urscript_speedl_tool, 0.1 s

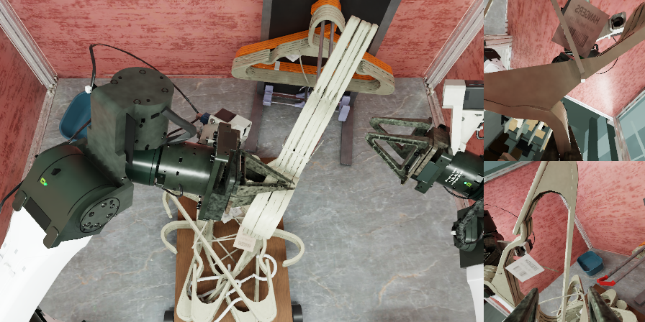R 196 458 278, -87 -4 49, 40 51 76, 51. L 49 408 171, 97 23 -11, 25 -89 37, 7. Camera 913, 1 89 45, 100 -1 0

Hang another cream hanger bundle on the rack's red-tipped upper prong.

speedl(in_tool([-0.021, 0.021, 0.050, 0.06, 0.01, 0.10]), a=5) # right
rq_move(116) # right
speedl(in_tool([0.000, 0.000, 0.000, 0.00, 0.00, 0.00]), a=5) # left
rq_move(255) # left
